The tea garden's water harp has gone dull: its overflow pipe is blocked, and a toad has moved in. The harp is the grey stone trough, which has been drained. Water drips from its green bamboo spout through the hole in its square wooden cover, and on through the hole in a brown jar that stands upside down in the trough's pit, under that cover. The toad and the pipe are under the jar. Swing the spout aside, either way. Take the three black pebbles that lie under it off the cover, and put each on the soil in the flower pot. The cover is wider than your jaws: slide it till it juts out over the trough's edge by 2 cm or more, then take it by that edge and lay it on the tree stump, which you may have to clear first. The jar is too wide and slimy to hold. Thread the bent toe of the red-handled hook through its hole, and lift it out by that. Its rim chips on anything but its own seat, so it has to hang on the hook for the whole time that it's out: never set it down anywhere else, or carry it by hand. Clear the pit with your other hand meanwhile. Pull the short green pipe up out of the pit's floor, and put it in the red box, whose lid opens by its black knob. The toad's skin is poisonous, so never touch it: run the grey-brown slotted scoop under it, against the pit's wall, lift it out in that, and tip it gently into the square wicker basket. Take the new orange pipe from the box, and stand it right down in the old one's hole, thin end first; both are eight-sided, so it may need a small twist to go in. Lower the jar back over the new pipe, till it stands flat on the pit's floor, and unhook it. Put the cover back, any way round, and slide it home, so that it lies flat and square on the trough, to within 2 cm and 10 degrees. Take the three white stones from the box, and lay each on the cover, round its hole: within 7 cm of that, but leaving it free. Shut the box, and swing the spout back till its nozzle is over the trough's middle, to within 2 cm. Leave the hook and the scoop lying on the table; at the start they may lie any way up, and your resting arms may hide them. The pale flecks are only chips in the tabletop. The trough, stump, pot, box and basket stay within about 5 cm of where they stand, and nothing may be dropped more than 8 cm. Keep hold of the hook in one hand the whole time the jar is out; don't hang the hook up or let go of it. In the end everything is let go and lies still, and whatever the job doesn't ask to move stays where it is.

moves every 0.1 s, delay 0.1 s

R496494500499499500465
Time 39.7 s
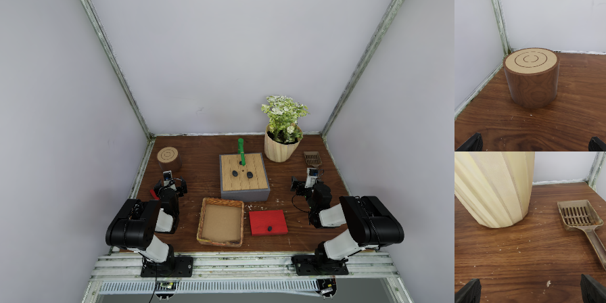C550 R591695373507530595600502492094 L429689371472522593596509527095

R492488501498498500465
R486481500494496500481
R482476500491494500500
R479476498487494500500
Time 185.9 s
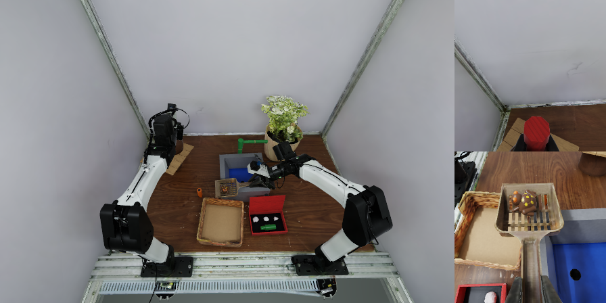C550 R522672349419559497497502600019 L437630409482526595596527510017

R480499463506506496490
R480504464506505496490
R485515466505504495490
R488522468505502494490
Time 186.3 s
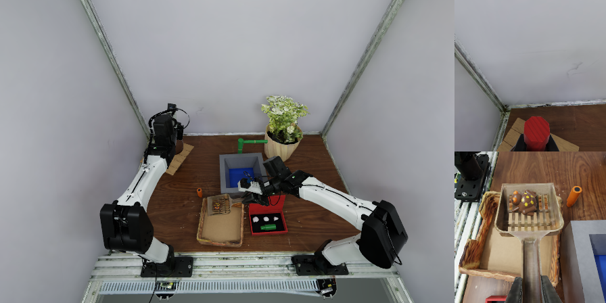C550 R515675331423564495495502600019 L437630409482526595596527510017

R500524483506503492490
R507522497507504490490
R510513509508504492490
R510510511507504493490
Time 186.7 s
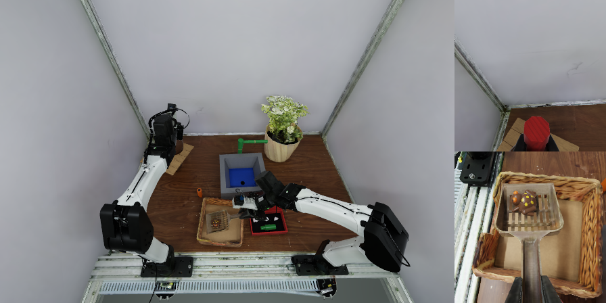C550 R514684322431572495494502600019 L437630409482526595596527510017

R509508509505503495490
R508506507505502496490
R506503506504501498490
R506501505504501498490
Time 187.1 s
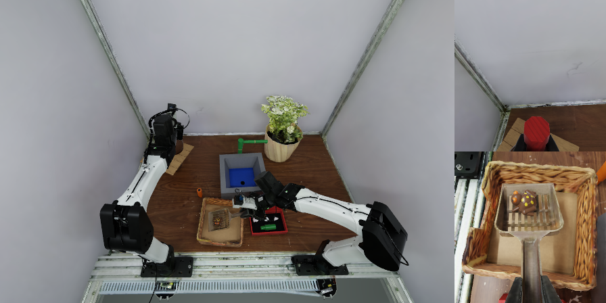C550 R514686323433574497496500600019 L437630409482526595596527510017

R506501504504501499490
R506500504504501499490
R505500504504501499490
R505499505504501499490
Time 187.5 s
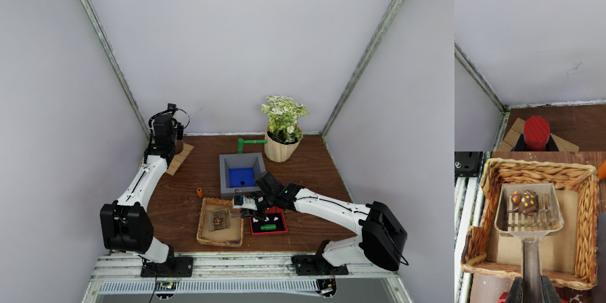C550 R515687323434575497496501600019 L437630409482526595596527510017

R504499505504501499490
R504498505504501499490
R504498505504501499490
R504498504504500500490
R504498504504500500490
R504498504504500500490
R511508504504502489490
R518517504504503479490
R519517501503503471490
R517511501503502467490
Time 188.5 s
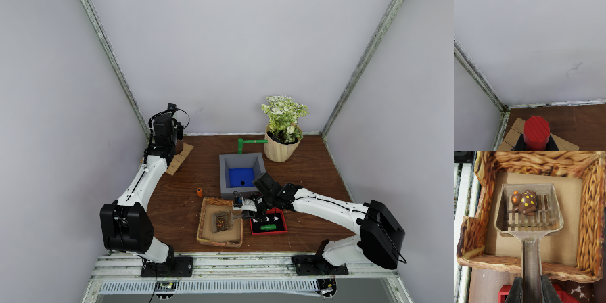C550 R517691323446584498497501600019 L437630409482526595596527510017

R513497502503501467490
R512488501503501468490
R513484501503502471490
R515483500502502473490
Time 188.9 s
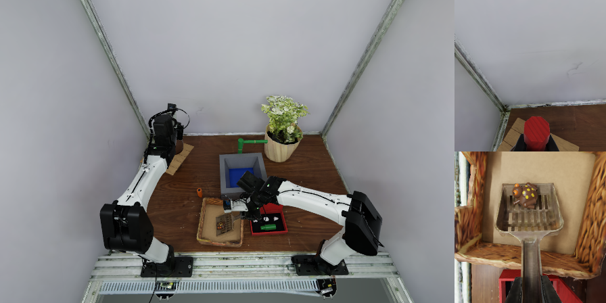C550 R514687323469595500493498600019 L437630409482526595596527510017

R511481503502502478490
R505479505503502483490
R511477505503501492490
R520475504502500500490
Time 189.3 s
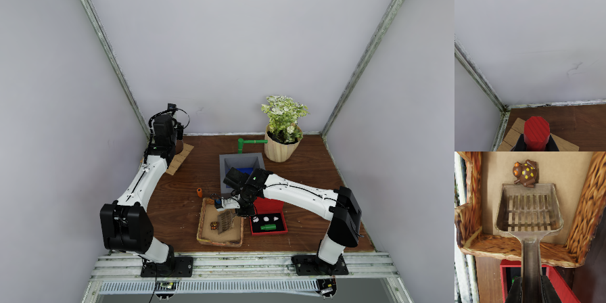C550 R511681324482598502492496600019 L437630409482526595596527510017

R522476504501499512490
R517472504501498524490
R518475502501499526490
R515479501502499524490
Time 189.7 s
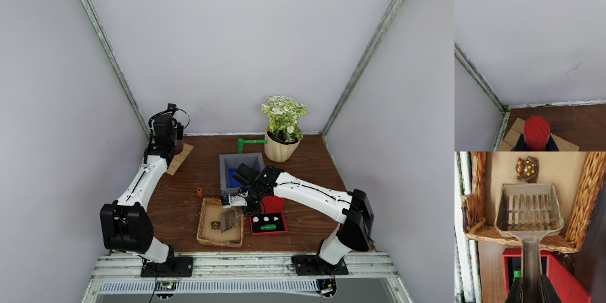C550 R518678324473596500494498600019 L437630409482526595596527510017

R511486502502499518490
R510490502502499513490
R505491502502499509490
R502491502503499506490
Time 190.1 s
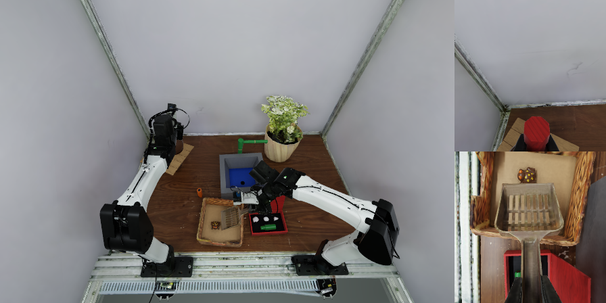C550 R522677324458591500496499600019 L437630409482526595596527510017

R500490501503499505490
R501491502503499504490
R503492501503499503490
R503492501503500503490
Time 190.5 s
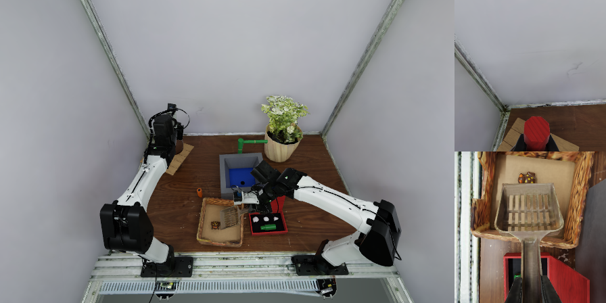C550 R522676325456590499495499600019 L437630409482526595596527510017

R504492501502500502490
R504492501502500502490
R504492501502500502490
R504492501502500502490
R504492501502500502490
R504492501503500502490
R504493501502500502490
R503495500
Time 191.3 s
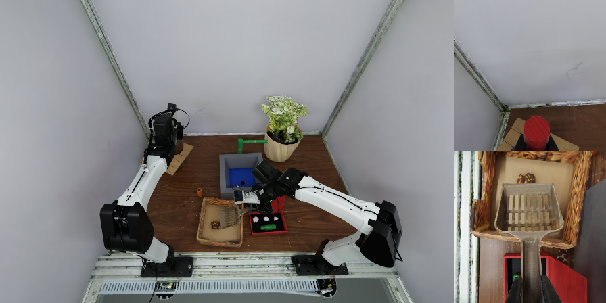C550 R522675325455589500495497600019 L437630409482526595596527510017

R502498500
R502499500
R502499500
R502499500
R502499500
R502499500
R502499500
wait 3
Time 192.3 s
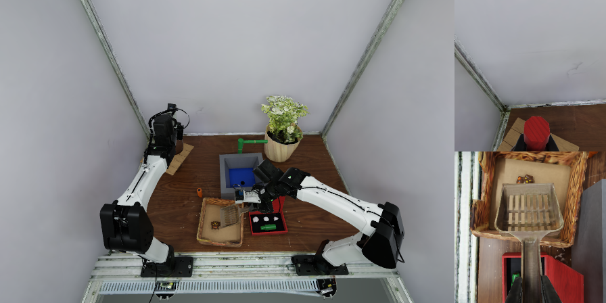C550 R522674325454589501495496600019 L437630409482526595596527510017

hold
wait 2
R502490497499500499490
R504478495498500498490
R512461499498505502490
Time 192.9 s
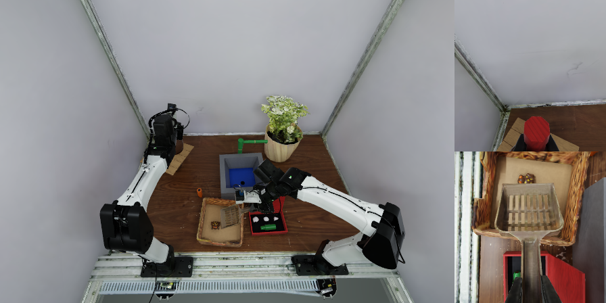C550 R523674324455589500495498600019 L437630409482526595596527510017

R517448505499509507490
R531455514499516512490
R539464520500520515490
R545477523501523516490
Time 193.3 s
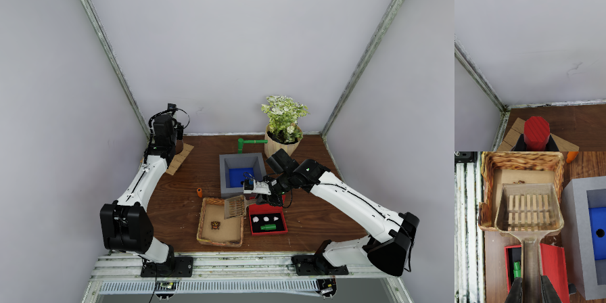C550 R532658329446584509510496599019 L437630409482526595596527510017

R546488523501524514490
R543493523502523514490
R539492524504522515490
R536493525506520515490
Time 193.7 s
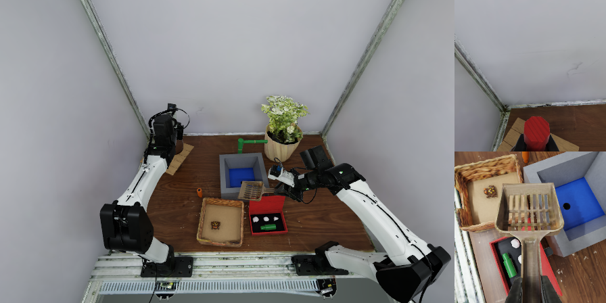C550 R548656335441577525536498593019 L437630409482526595596527510017

R535494525507519515490
R537496529510519513490
R540498531512519512490
R544500534515519511490
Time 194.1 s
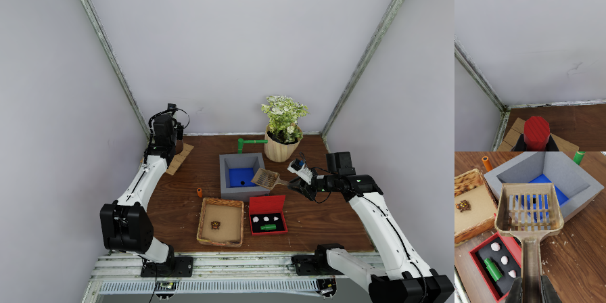C550 R564658343442567546561499579019 L437630409482526595596527510017

R547501536517519510490
R549509537519518509490
R550515537521517508490
R546528533520513504490
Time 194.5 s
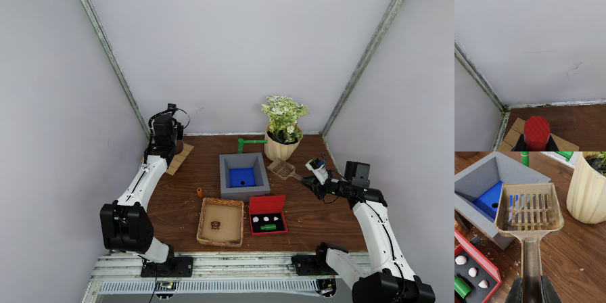C550 R581666351450555567579497561019 L437630409482526595596527510017

R542536531519509501490
R534540527516506500490
R531542524513505500490
R526538520511504499490
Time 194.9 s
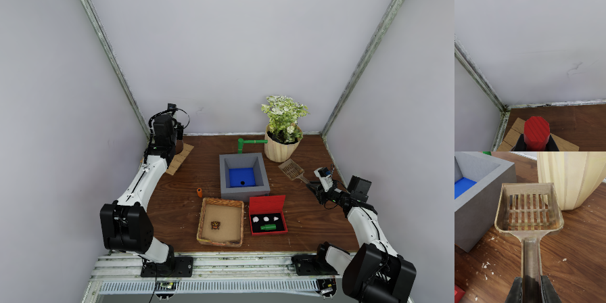C550 R591682355456549575586498552019 L437630409482526595596527510017

R524535519511504499490
R519535515509504499490
R516537512507503500490
R510533509506502500490
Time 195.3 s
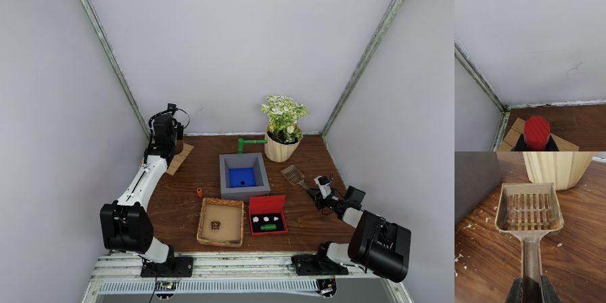C550 R597702357458547578589501547019 L437630409482526595596527510017

R507529508505501500490
R504520508506500498490
R504513509506500498490
R504508508505501498490
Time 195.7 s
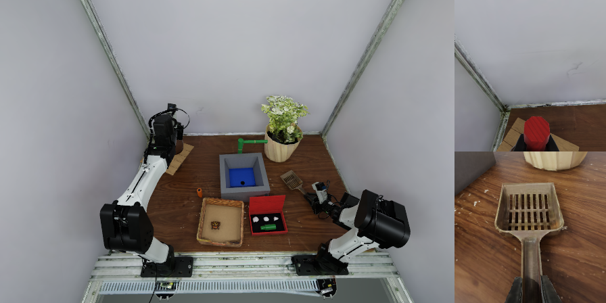C550 R598711358458545579589501546019 L437630409482526595596527510017

R503509504503501499490
R502507502
R501506501
R501506500
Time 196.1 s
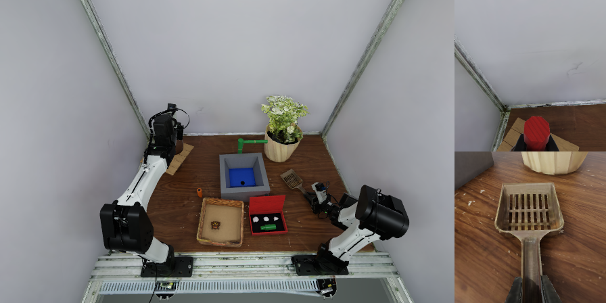C550 R598712359458543580588498547019 L437630409482526595596527510017

R501505501
R501505501
R501505501
R501506500
R501505501
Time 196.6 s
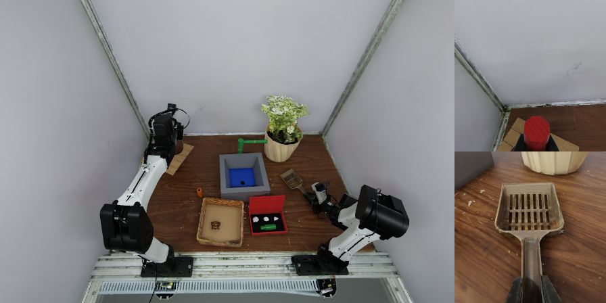C550 R598712359459542581588498547019 L437630409482526595596527510017

R501505500
R501505500
R501505500
R501505500
R501505500
R501505500498501500540
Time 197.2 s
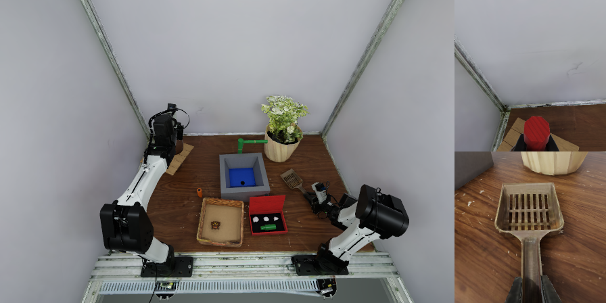C550 R598712359458542581588498547019 L437630409482526595596527510017

R501505500498501500540
R501504499498501500535
R500503500499501500506
R500502500
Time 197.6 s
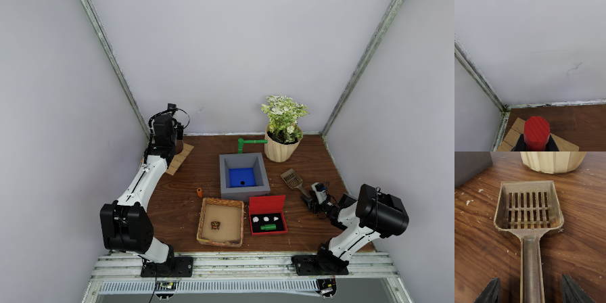C550 R598712359459542581589498546060 L437630409482526595596527510017

R500502500
R501502500
hold
R498493498498500501500
R496484497496500502500
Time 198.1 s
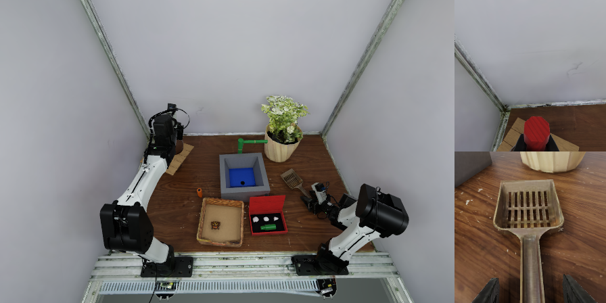C550 R598713359459543580589499546061 L437630409482526595596527510017

R493470494494500503500
R491461493492501504500
R482464490487499505500
R472472487481497506500
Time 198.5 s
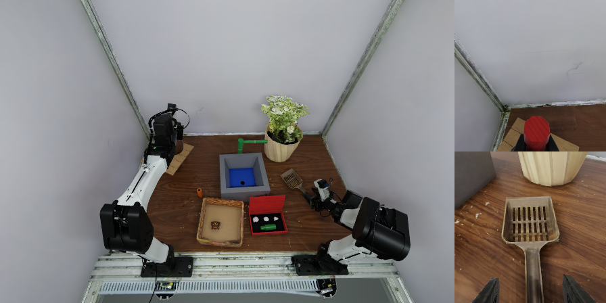C550 R597699358459543580589498546061 L437630409482526595596527510017

R460471487478495506500
R453466488477494504500
R449458492481493501500
R449454496484493499500
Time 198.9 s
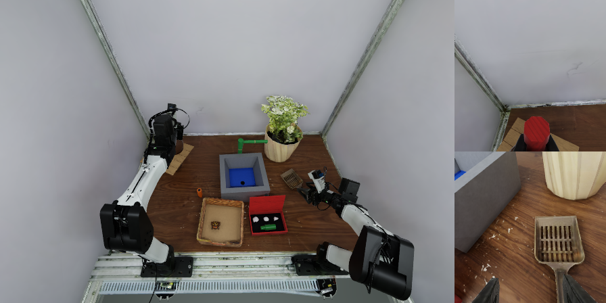C550 R585688357451552570584506554061 L437630409482526595596527510017

R450463498486494498500
R452470500488495496500
R451480499489496495500
R450485500490496494500
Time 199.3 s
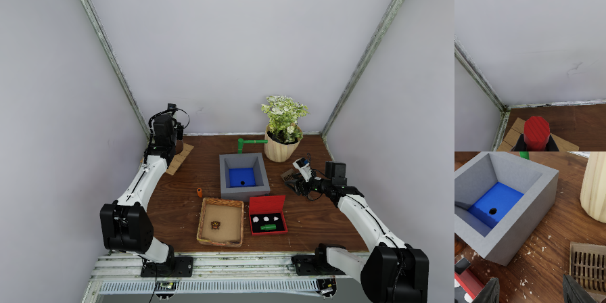C550 R564673358443560556575509565061 L437630409482526595596527510017

R446489500490496493500
R443488500490495493500
R438487503491495493500
R435486506492496493500
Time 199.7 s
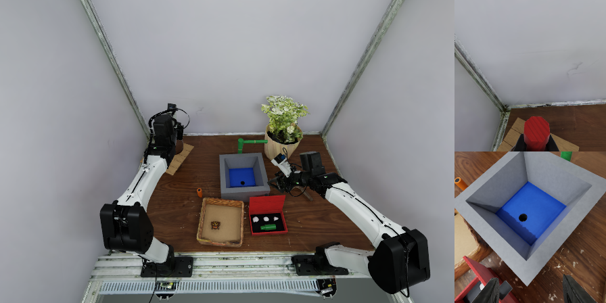C550 R543670356442569542567512573061 L437630409482526595596527510017

R432490507495500492500
R431494507497504491500
R431499504498505491500
R431501504498506490500
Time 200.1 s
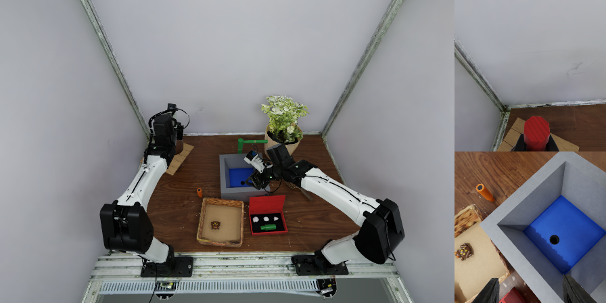C550 R517669356445577534563511577061 L437630409482526595596527510017

R430503506499507491500
R429504507500507491500
R430511507502509493500
R432516507504511494500
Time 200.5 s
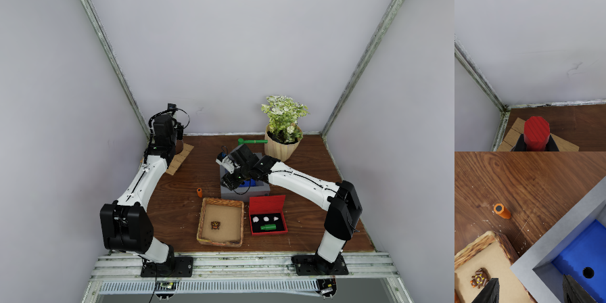C550 R494672356451581533564508577061 L437630409482526595596527510017

R435526505504511494500
R434530504505510494500
R451532505503506495500
R469533505501503495500
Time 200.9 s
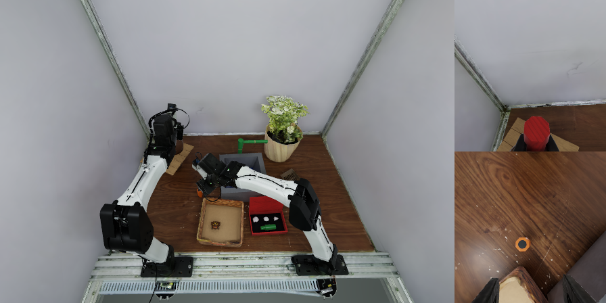C550 R467684355458583537568502573061 L437630409482526595596527510017

R490533509500503494500
R496532514500503495500
R498527513501503496500
R498522512501503497500
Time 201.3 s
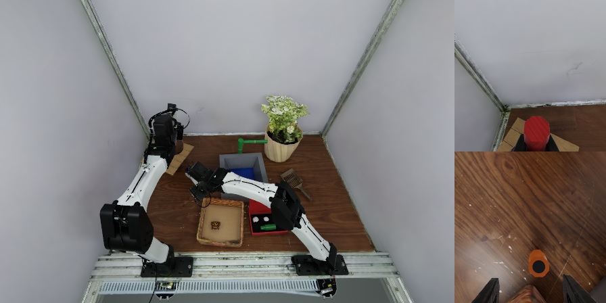C550 R464697355464587534568499573061 L437630409482526595596527510017

R496514511502502498500
R494508511502502500500
R495505511503502500500
R497504510503502500500
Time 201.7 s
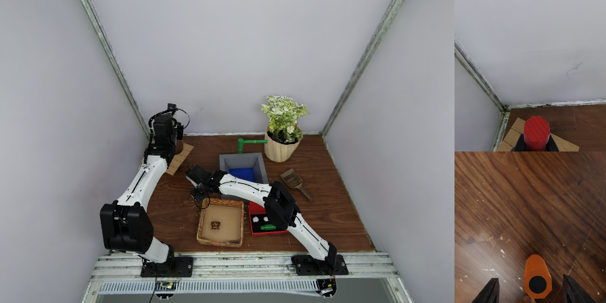C550 R464702356466588533569499573061 L437630409482526595596527510017

R497501509503502500500
R497498509503502500500
R497497509503502501500
R498497508503502500500
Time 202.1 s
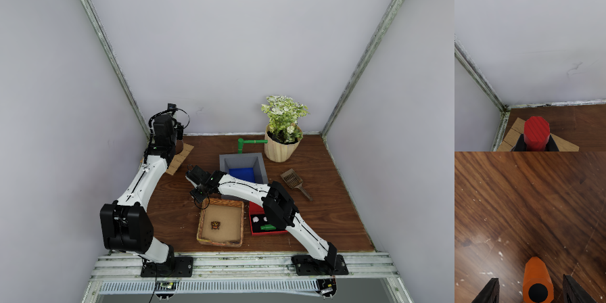C550 R463703356467588533569498573061 L437630409482526595596527510017

R499497508
R499497508
R499498507
R500499506
